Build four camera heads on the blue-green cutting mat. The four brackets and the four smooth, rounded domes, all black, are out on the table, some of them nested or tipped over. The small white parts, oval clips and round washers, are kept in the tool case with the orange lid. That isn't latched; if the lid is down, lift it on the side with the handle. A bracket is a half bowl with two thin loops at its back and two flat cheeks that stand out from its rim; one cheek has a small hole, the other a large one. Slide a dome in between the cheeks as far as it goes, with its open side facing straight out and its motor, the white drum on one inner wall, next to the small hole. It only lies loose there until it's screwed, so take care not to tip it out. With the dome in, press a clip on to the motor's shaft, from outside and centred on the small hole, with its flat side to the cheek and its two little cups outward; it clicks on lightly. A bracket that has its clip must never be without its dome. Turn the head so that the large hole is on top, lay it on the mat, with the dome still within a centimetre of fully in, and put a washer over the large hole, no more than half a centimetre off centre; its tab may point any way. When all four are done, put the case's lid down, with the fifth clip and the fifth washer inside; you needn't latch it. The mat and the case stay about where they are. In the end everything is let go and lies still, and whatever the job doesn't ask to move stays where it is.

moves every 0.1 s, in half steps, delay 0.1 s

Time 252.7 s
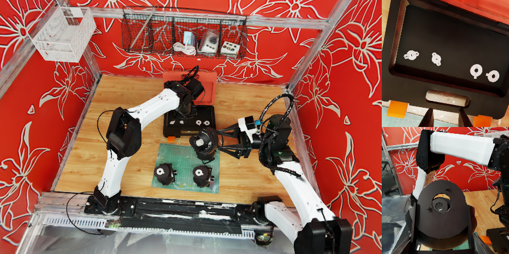C558 R522653330400501503503510599059 L495701388501595530594488533026

R507458488517508511490 L461554554491438519500
R509466485515508511490 L459552526491458519500
R509468483515510511490 L458552504489472517500
R511458487513514515490 L455548483487484519500
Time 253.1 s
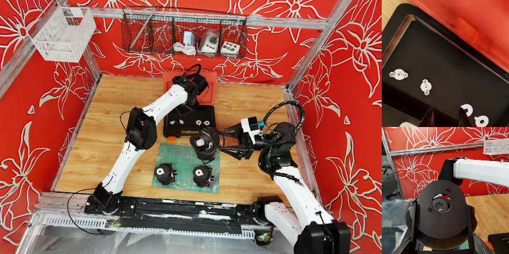C558 R523650327400497503502509600059 L495709400492595529581489558026

R512450491511520519490 L459540482489490517500
R518434507510534532490 L461538482489494517500
R525420517510546543490 L463532484489494517500
R535390514519560557490 L467522488493496514500
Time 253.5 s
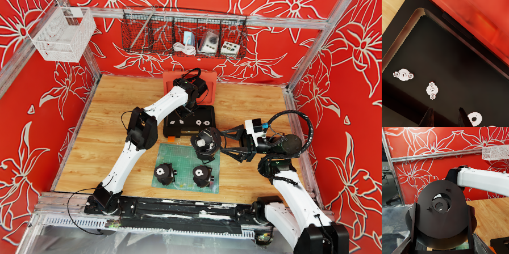C558 R523646325401491507506510599059 L493713398488596526578493562026

R544364508528570567490 L467520490493496514500
R550342491536572570490 L467520490493496514500
R551340485536570570490 L467520488493498512500
R551352487530564566490 L469520488493498512500
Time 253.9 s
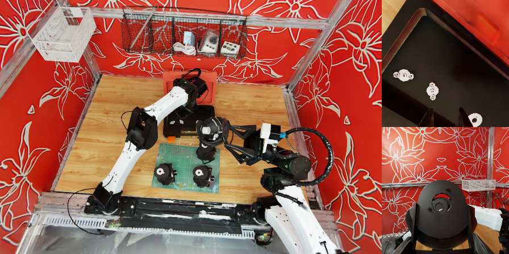C558 R526628320410465525527501596059 L493713399488596526578493562026

R550362493526560563490 L471518490493498512500
R548384495521552553490 L482502495496498508500
R546398495519546547490 L488500497496500504500
R544418500516538539490 L494500496
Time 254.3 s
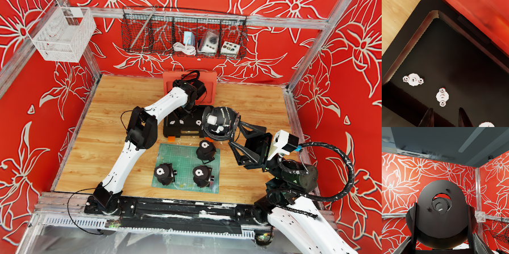C558 R526611314424442531539499592059 L490715397483596524578498563026

R542428496514530533490
R540444500512526527490
R538452498511522525490
R538458498511518521490
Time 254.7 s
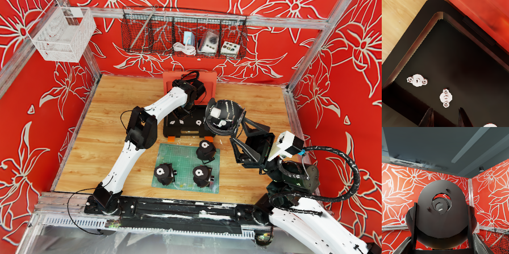C558 R527606313431436534545499589059 L489715397482596523577499563026

R538460498511516521490 L504500500
R538460496511514521490
R540460494511514521490
R540460492511514521490
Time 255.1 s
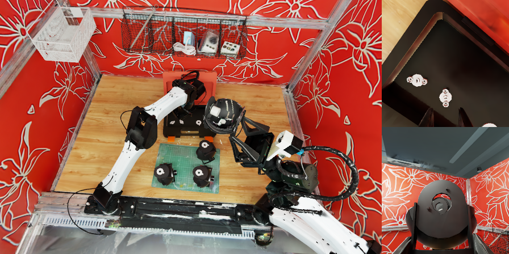C558 R527606314432436536547500588059 L489715397482596523577499563026

R537462490511512519490
R529468488511508515490
R523474487509504512490
R513484489506502506490
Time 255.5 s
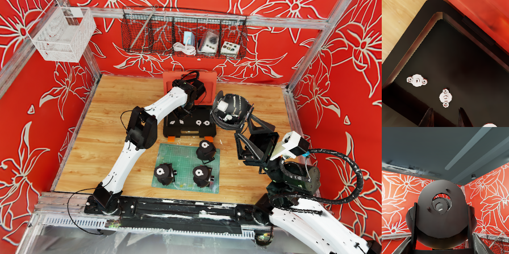C558 R530602314438431537551501586059 L489715397482596523577499563026

R506494494
hold
R494506502
R494506504
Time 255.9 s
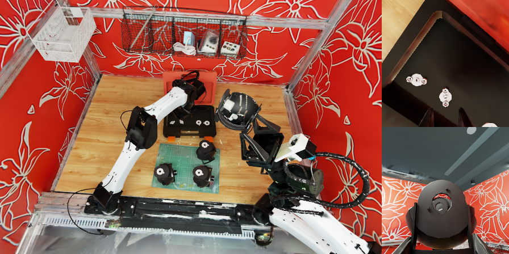C558 R532600312441428535552499586059 L489715397482596523578499563026

R494506504
R494506504
R494506502
R496504500
R496504500
hold
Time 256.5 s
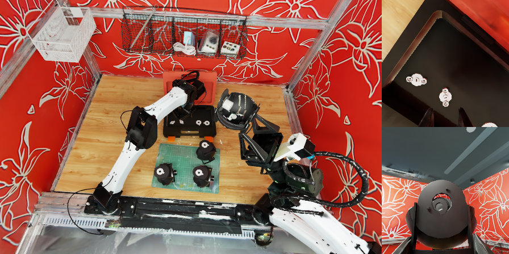C558 R532601313440429536552500585059 L489715397483596523578499563026

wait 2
L504508504502498500500
L506514508504496498500
L504530508504496498500
L502542506504494500500
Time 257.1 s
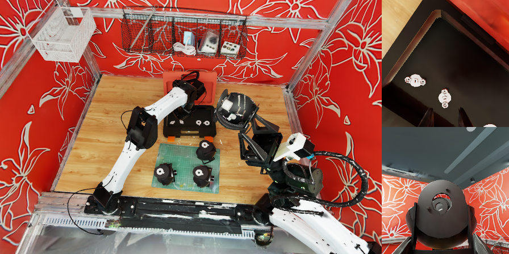C558 R531601313440429536552500586059 L490716398483596523578499563026

L500548500
L500544500
L498538500
L496534500500496502500
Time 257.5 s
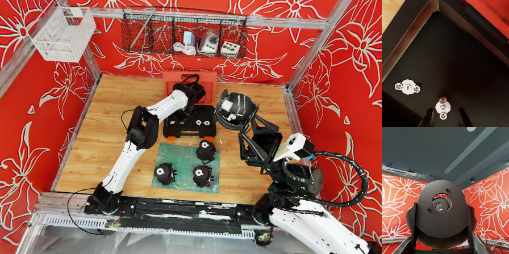C558 R531601313440429536552500586059 L490722398483596523577499564026

L496528500
L496520500
L496514498
L496512498
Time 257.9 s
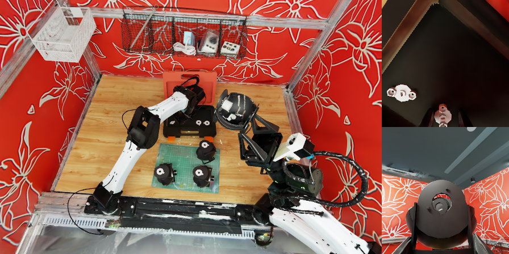C558 R531601313440429536552500586059 L490725398482596522577499564026

L494510496
L494508496
L494508496
L494508496
L494508496
L494508496
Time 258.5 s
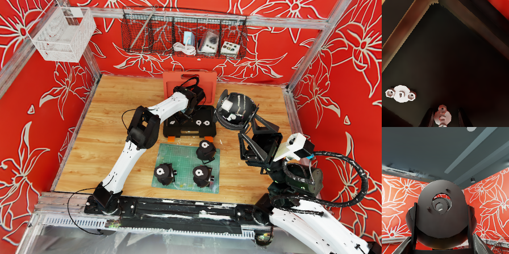C558 R531601313440429536552500586059 L490725398483596523577498564026

L494508496498498502485
L496506496498498502485
L498506496498500500491
L500504496498500500495
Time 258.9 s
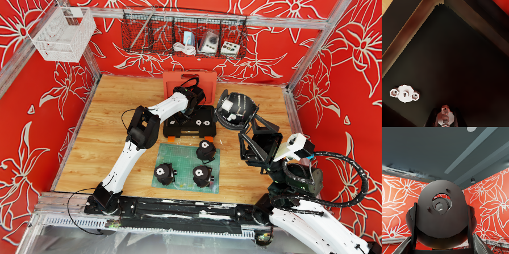C558 R531601313440429536552500586059 L489725397481596523576500565017

L498498494496500500495
L496492492496500502495
L491476490494500502505
L491460488494500504500
L500440492494502498500
L514424497498504492500
L521410487495508482500
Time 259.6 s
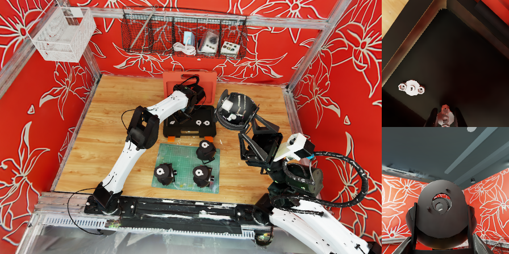C558 R531601313440429536552500586059 L489721397482596522576500565017

L526404470493514474500
L523380443490520465500
L522342427491526452500
L523312419497528442500
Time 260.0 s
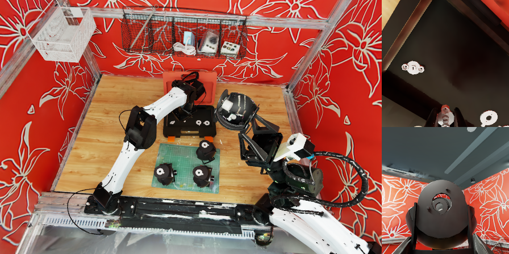C558 R531601313440429536552500586059 L492714392492598517579496562017

L528304424500528434500
L528318424498528434500
L530334422494530436500
L529342416494532436500
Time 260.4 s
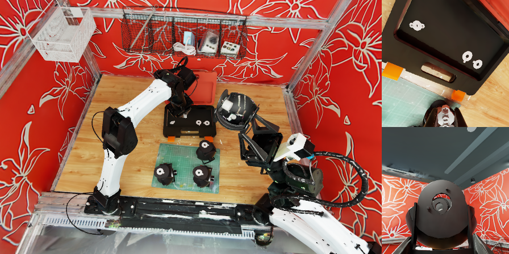C558 R531601313440429536552500586059 L494687381522596515580474554017

L525342408492532436500
L521334405492532436500
L521326405494532436500
L521324405496532434500
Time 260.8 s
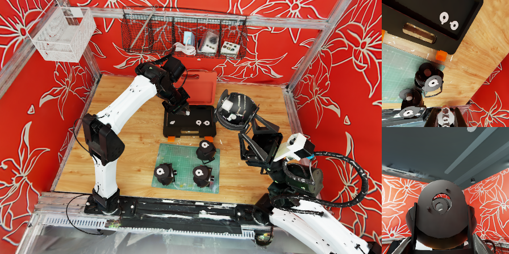C558 R531601313440429536552500586059 L497668370549587506575454547017

L521316403498530432500
L519310403500530430500
L517304403500530430500
L515304403500528430500
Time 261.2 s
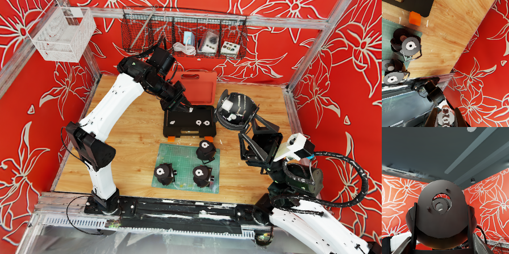C558 R531601313440429536552500586059 L500648360571570497565436542017

L513306403498528430500
L510304401498528430500
L509296405502528428500
L507298405506526430500
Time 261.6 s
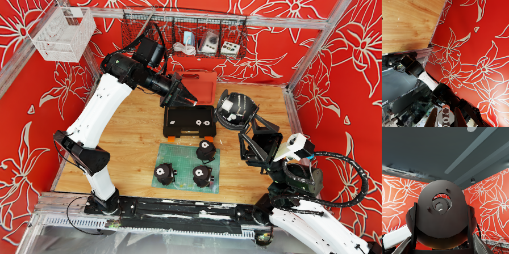C558 R531601313440429536552500586059 L503627350587547487548422540017

L502300402508526431500
L502326402513524439500
L503352406513524447500
L510390421514520459500
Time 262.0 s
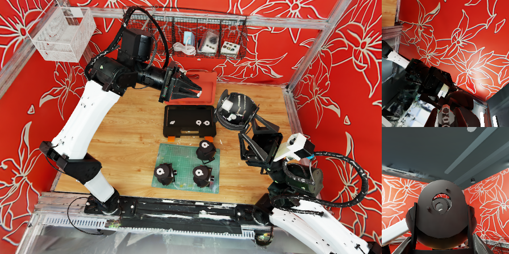C558 R531601313440429536552500586059 L506606340596522481528412539017

L514414433514516469500
L513436443515514477500
L507446450515510481500
L498452462515506485500
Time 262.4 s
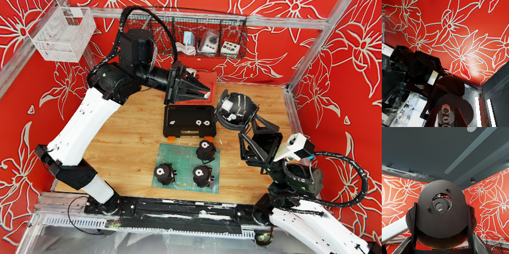C558 R531601313440429536552500586059 L510600333596513474522410537017

L492456468513504485500
L486456473513502487500
L485456475515502487500
L484458473515502487500
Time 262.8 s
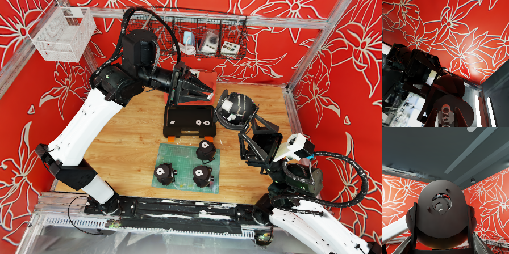C558 R531601313440429536552500586059 L512599332596512473522410537017

L482456471515504487500
L482458473515504487500
L485464479513502489500
L489476485510502491500
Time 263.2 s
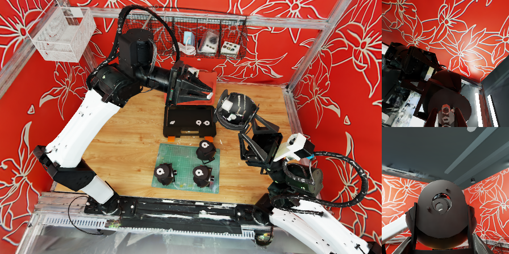C558 R531601313440429536552500586059 L511596330596510473519408534017

L498490492504502496500
hold
L504508504
L504510506
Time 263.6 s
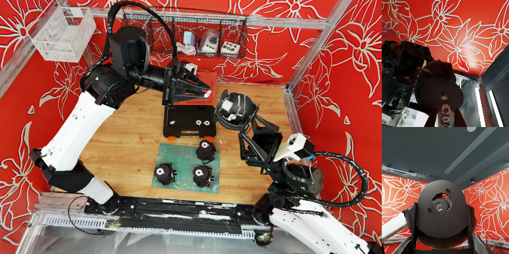C558 R531601313440429536552500586059 L509592328596507473515406530017

L504510506
L504510506
L504510506
L504510506
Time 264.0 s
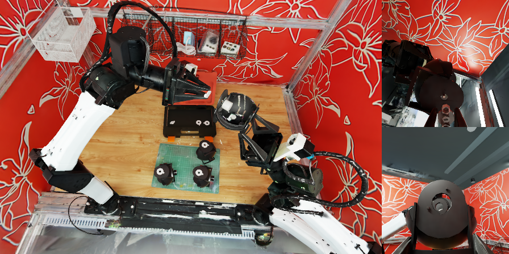C558 R531601313440429536552500586059 L509592328596507473516406530017

L504510506
L504508506
L504506506
L502504504
hold
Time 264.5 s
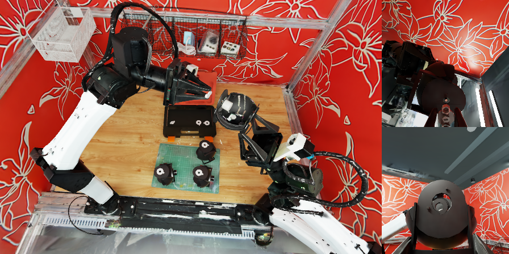C558 R531601313440429536552500586059 L510594328596508472516406531017

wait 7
L504496500502496500500
L510496501502494500500
L520494495502494500500
L527492484
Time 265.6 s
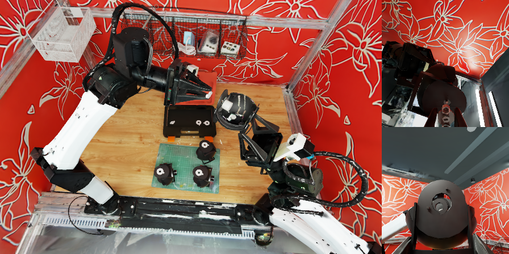C558 R531601313440429536552500586059 L510594328596508473517407531017

L529492482
L525488483502498498500
L518486491
L514488493
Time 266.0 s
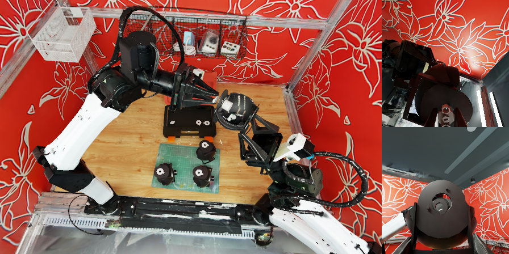C558 R531601313440429536552500586059 L514594325596509473517407531017

L512494497
L510496499
L508498500
L508498502
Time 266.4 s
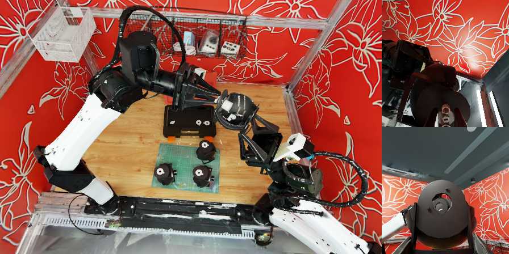C558 R531601313440429536552500586059 L515593324596508473516406531017

L508496500
L508496498
L508496496
L508498496
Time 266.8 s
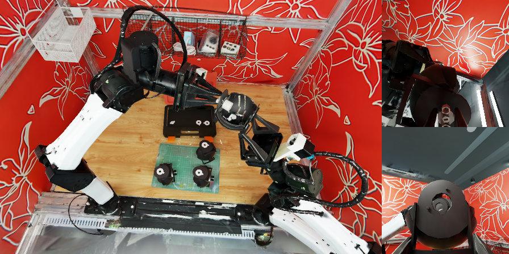C558 R532601313440429536552500586059 L516593324596508473516406531017

L508498496
L508500498
L506502500
L504500500
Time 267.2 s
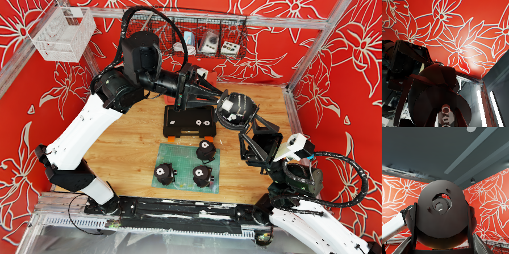C558 R532601313440429536552500586059 L516593324596508473516406530017

hold
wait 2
L502500498
L498502496500504500514
L494502492500506500512
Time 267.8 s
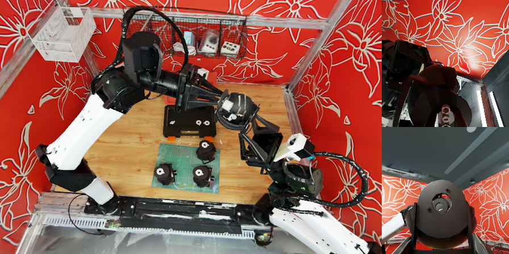C558 R532601313440428536552500586059 L517593324596508473516406530019

L478502503500506500508
L465504512
L455504521500504502500
L450502529502500502500
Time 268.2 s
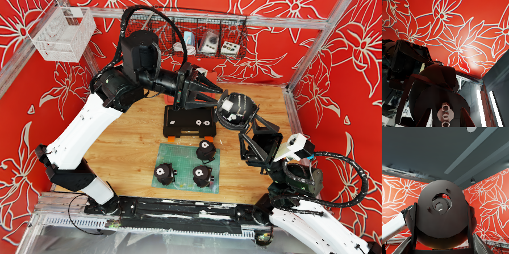C558 R532601313440429536552500586059 L515593325596508473516406531029

L461502514
R498500498500496500490 L472496500
R486510493496484494490 L481492489504506496500
R475520485491472488490 L483492487504504496500
